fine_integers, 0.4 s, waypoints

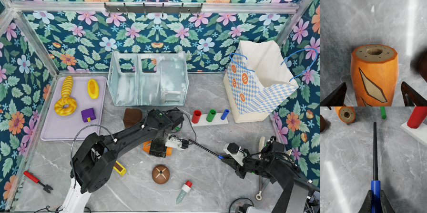R 234 -288 47, 41 64 -65, 84 -54 0, 15. L 291 -12 43, 1 -1 -100, -99 17 -1, 81. Camera -5 -2 853, 53 -1 -85, 0 -100 1
23438,-28849,4672,-22230,-12125,-10286,1482,29077,-1176,4262,-20246,23968,-224,8088

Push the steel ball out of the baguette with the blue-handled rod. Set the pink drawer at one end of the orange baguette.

23436,-28849,4667,-22221,-12136,-10276,346,28934,-1046,3323,-20160,23999,-111,8226
